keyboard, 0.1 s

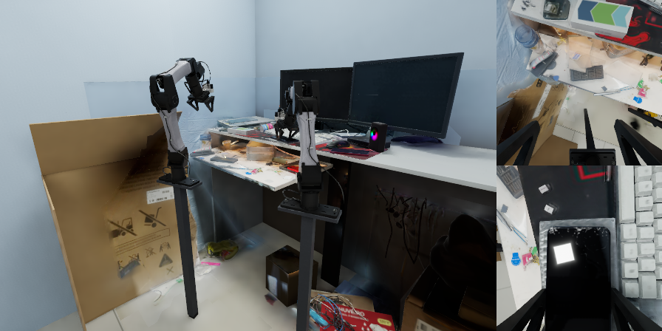R 180 277 1323, -21 90 39, 89 0 47, 77. L -235 133 1397, 22 88 43, 87 3 -50, 92. Camera 450, -1 31 95, 100 2 0

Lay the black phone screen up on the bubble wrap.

R> f2 w1 x35
